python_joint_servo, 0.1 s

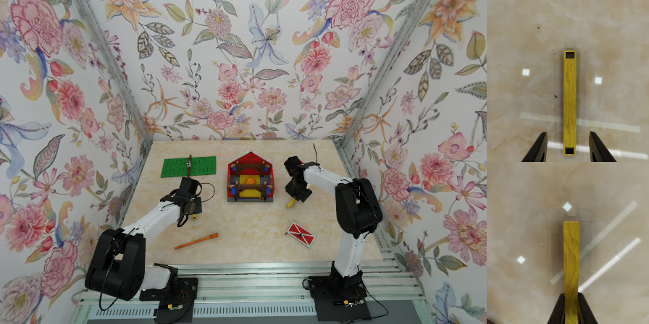R joints 18 111 77 -50 9 64, 362 -216 36, 13 -12 -98, -73 -68 -1, 10. L joints -15 78 42 -27 -10 -19, 303 259 64, 47 6 -88, 12 -99 0, 35. Camera -130 47 872, 65 -2 -76, -1 -100 1
right.servo_j([0.308, 1.937, 1.336, -0.881, 0.161, 1.124])
right.gripper.move(0.010)
left.servo_j([-0.256, 1.370, 0.729, -0.479, -0.169, -0.331])
left.gripper.move(0.035)

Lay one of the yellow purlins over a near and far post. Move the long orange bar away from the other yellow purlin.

right.servo_j([0.293, 1.815, 1.263, -0.794, 0.102, 1.108])
right.gripper.move(0.000)
left.gripper.move(0.036)
